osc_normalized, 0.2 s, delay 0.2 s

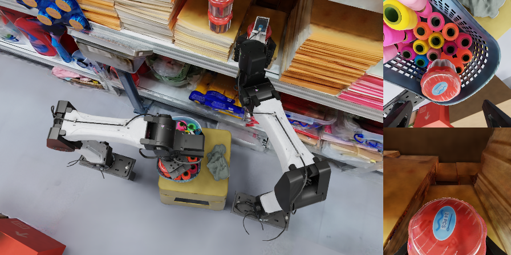R 462 -114 86, 98 -1 -20, 0 -100 4, 66. L 51 40 -76, -3 -1 -100, -63 -78 3, 88. Camera -91 -76 705, 32 11 -94, 29 -96 -1

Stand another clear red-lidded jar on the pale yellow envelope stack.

[0.000, -0.002, -0.001, 0.000, 0.000, 0.000, 0.47, 0.001, -0.003, 0.000, 0.004, 0.006, -0.004, -0.86]
